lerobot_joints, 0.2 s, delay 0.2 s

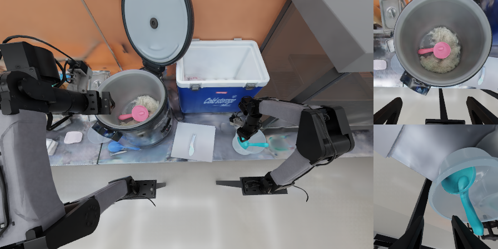R joints 10 109 63 -61 2 -25, 239 -268 186, -30 -8 -95, 56 -82 -11, 41. L joints 12 77 99 -83 6 10, 278 358 494, 47 2 -88, 2 -100 -1, 92. Camera 30 67 882, 40 -2 -92, -3 -100 1
{"right_j1.pos": 10.1, "right_j2.pos": 109.3, "right_j3.pos": 62.8, "right_j4.pos": -61.2, "right_j5.pos": 2.2, "right_j6.pos": -24.7, "right_grip.pos": 45, "left_j1.pos": 12.4, "left_j2.pos": 76.9, "left_j3.pos": 98.8, "left_j4.pos": -83.4, "left_j5.pos": 5.6, "left_j6.pos": 10.5, "left_grip.pos": 100}

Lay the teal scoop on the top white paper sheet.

{"right_j1.pos": -0.1, "right_j2.pos": 99.6, "right_j3.pos": 56.3, "right_j4.pos": -55.6, "right_j5.pos": 6.1, "right_j6.pos": -46.9, "right_grip.pos": 45, "left_j1.pos": 12.4, "left_j2.pos": 76.9, "left_j3.pos": 98.8, "left_j4.pos": -83.4, "left_j5.pos": 5.6, "left_j6.pos": 10.5, "left_grip.pos": 100}
